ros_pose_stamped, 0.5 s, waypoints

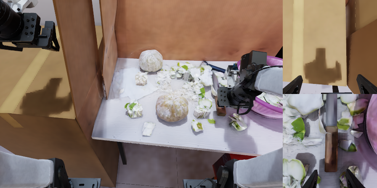R 297 -315 70, 40 -11 -91, -12 -99 6, 49. L 279 272 323, 48 0 -88, 0 -100 -1, 95. Camera -83 -1 568, 64 1 -76, 1 -100 0
right_pose: {position: {x: 0.2967, y: -0.3153, z: 0.0700}, orientation: {x: 0.976, y: -0.052, z: 0.207, w: 0.044}}
right_gripper: {position: 0.0494}
left_pose: {position: {x: 0.2792, y: 0.2718, z: 0.3232}, orientation: {x: -0.969, y: 0.003, z: -0.248, w: 0.003}}
left_gripper: {position: 0.0946}

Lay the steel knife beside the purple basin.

right_pose: {position: {x: 0.3137, y: -0.3204, z: 0.0387}, orientation: {x: 0.975, y: -0.059, z: 0.204, w: 0.062}}
right_gripper: {position: 0.0496}
